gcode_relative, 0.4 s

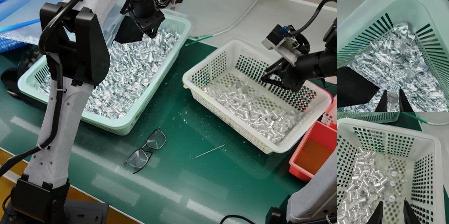R 391 -233 109, 40 58 -71, 85 -52 6, 27. L 514 89 120, 21 -11 -97, -78 -62 -10, 14. Camera -105 -29 611, 57 6 -82, 10 -99 0

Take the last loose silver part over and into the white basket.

T1 G91 G1 X-15.9 Y29.8 Z15.0 A5.0 B-8.0 C-1.4 S26.9
T2 G91 G1 X-23.3 Y-6.9 Z25.0 A-5.3 B4.5 C14.7 S9.7
